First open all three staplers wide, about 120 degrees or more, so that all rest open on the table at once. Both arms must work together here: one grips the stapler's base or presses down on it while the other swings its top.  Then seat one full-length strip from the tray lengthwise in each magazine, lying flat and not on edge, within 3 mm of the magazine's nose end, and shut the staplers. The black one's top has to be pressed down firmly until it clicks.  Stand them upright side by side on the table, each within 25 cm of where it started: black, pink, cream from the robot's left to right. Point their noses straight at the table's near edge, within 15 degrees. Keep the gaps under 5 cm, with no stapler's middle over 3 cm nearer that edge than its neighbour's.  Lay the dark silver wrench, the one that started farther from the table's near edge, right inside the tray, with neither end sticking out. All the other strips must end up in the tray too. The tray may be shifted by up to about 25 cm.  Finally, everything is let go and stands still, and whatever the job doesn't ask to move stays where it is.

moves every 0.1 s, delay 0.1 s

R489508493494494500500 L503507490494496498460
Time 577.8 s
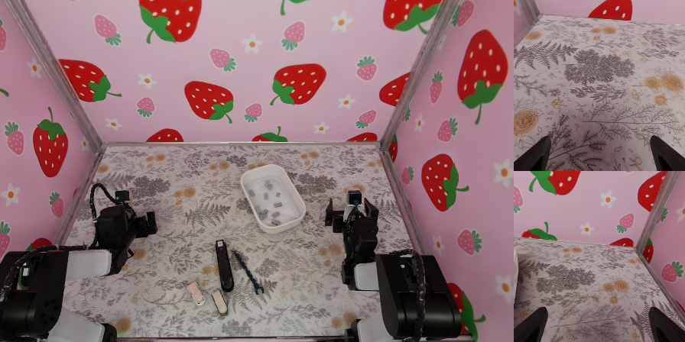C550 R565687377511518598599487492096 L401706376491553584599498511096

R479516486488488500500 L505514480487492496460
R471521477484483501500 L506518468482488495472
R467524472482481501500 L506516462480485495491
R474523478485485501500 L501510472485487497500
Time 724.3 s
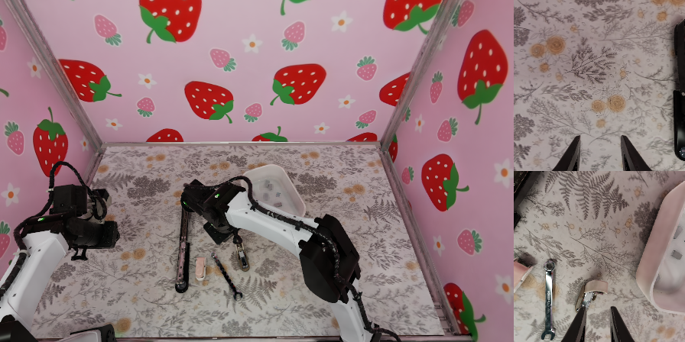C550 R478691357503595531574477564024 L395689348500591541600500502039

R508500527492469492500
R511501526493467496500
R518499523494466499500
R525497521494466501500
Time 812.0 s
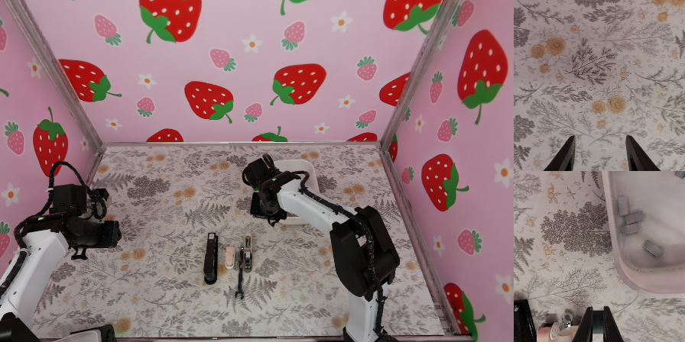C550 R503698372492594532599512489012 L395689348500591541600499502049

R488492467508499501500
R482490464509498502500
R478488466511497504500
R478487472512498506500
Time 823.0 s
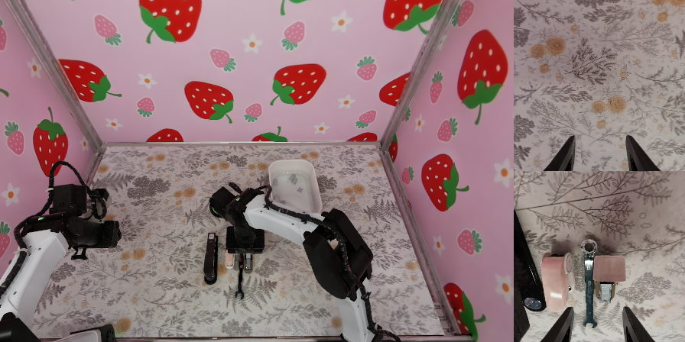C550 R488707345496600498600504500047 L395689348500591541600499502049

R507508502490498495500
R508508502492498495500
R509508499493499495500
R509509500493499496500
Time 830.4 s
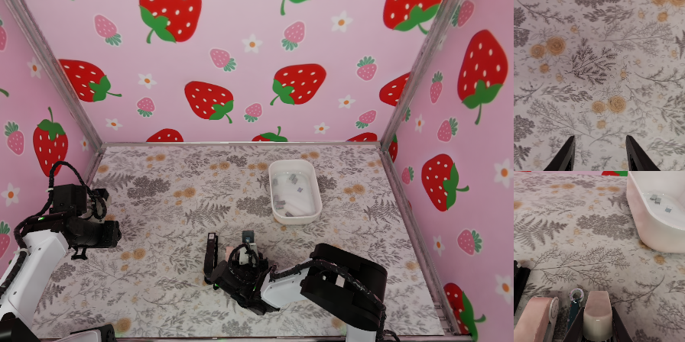C550 R492710349499550587600498502022 L395689348500591541600499502049

R500499500500500501527
R499499500500500501518
hold
hold
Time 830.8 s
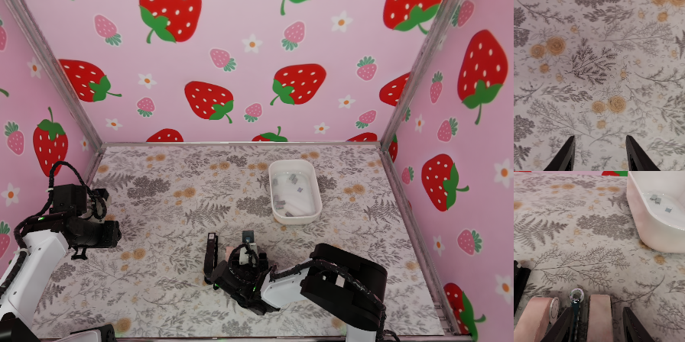C550 R492710349499550587600498502048 L395689348500591541600499502049

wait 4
R501485497498500504500
R503472494496500508500
R503473491491499506500
R502482489485499503500
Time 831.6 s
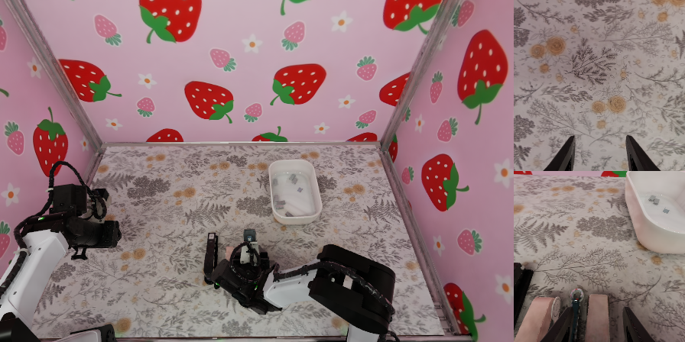C550 R492706348498551586600502502048 L395689348500591541600499502049

R501498487480499497500
R501505486477499495500
R503505489482499496500
R503502490484500497500
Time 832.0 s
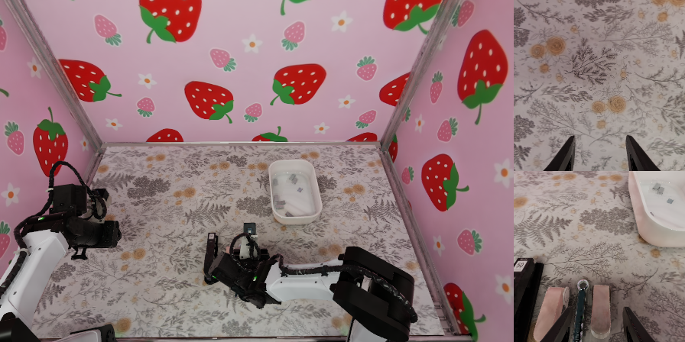C550 R492703346497563578600502502048 L395689348500591541600499502049

R501500491484500497500
R497494495484500499500
R495492497484500500500
R498497496488500499500
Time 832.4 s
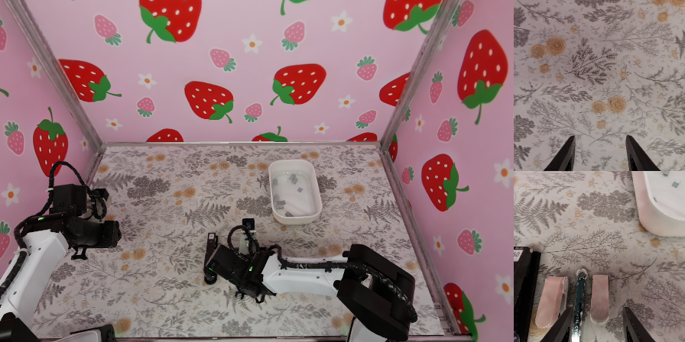C550 R492702344498573569600500502048 L395689348500591541600499502049

R500501495491500498500
R501504494494500498500
R500503496495500499500
R498501498497500500500
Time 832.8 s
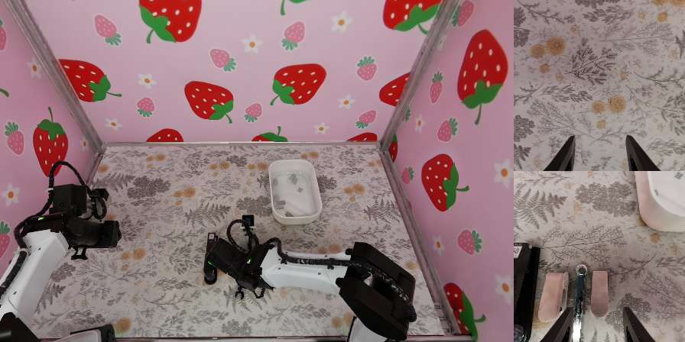C550 R492702344500577564600499502048 L395689348500591541600499502049

R497500499
R498500500
hold
hold
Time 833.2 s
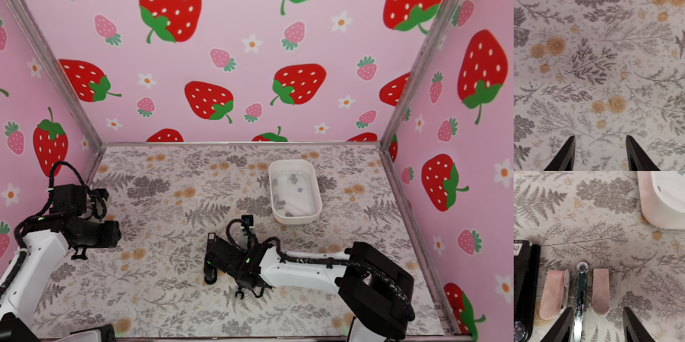C550 R491702343499579562600499502048 L395689348500591541600499502049

hold
hold
hold
hold
R499501502500500501460
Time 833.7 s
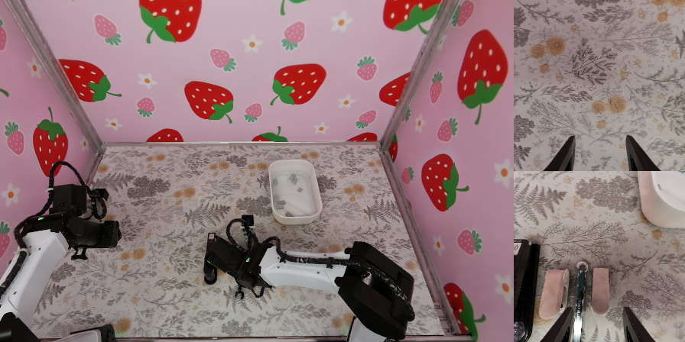C550 R492702343499579562600499502048 L395689348500591541600499502049

R498504504500500501460
R497505507501500503480
R495505508502500504500
R497510504502500503500
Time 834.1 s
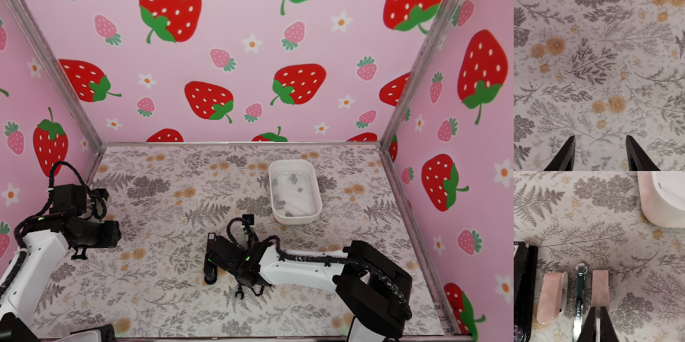C550 R491703345499579562600501500006 L395689348500591541600499502049

R501517499
R505522496500499498500
R507521495499499497500
R505517495
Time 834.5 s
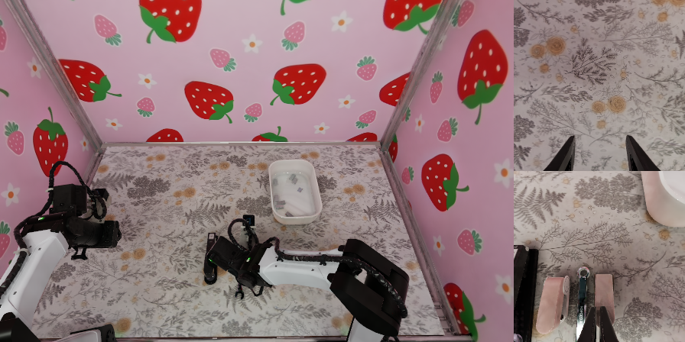C550 R491706345499579562600502500006 L395689348500591541600499502049

R505514495
R506514495
R507515495499499497500
R509516494499499496500
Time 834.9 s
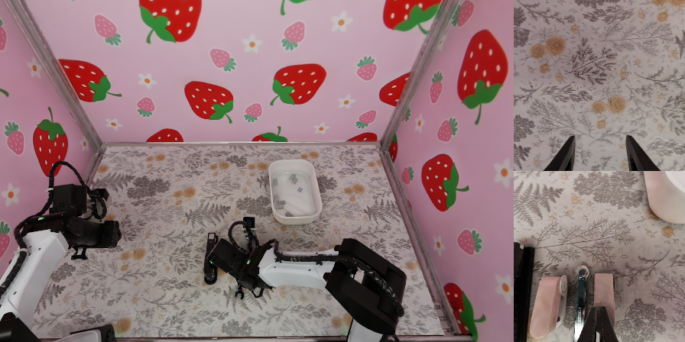C550 R491708345497578563600503500006 L395689348500591541600499502049

R510518493498498496500
R510517492498498496500
R510515492498499495500
R509513493498499495500
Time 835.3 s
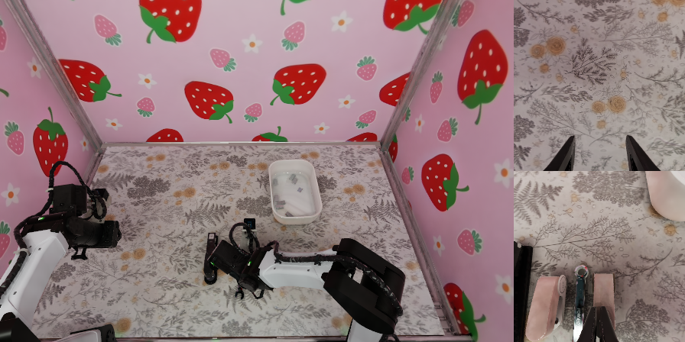C550 R491709345497578563600503500006 L395689348500591541600499502049

R509512493498499496500
R508509494499499496500
R508509494499499497500
R508508494499499497500
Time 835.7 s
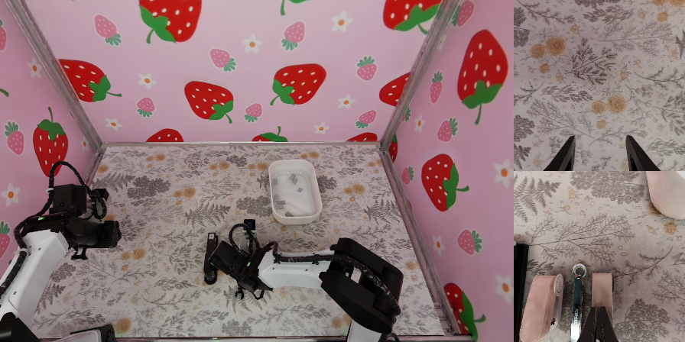C550 R491710345498578563600503500006 L395689348500591541600499502049

R509508495498499496500
R508508494497499496500
R508507494497499496500
R507507494497499496500
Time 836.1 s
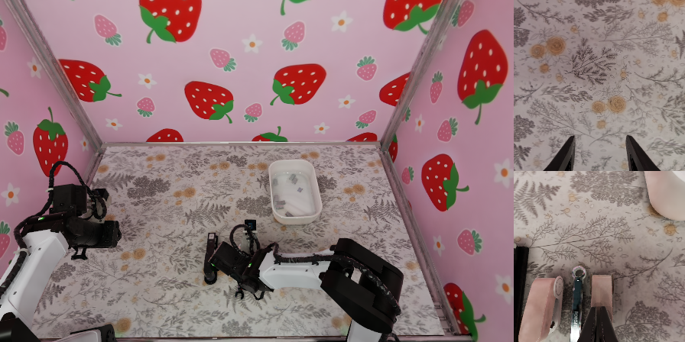C550 R492710346498577564600503500006 L395689348500591541600499502049

R501489498499499501500
R495471503502499505500
R494472503501499505500
R491474504502499506500
R491482496495500503529
R493488487488500501529
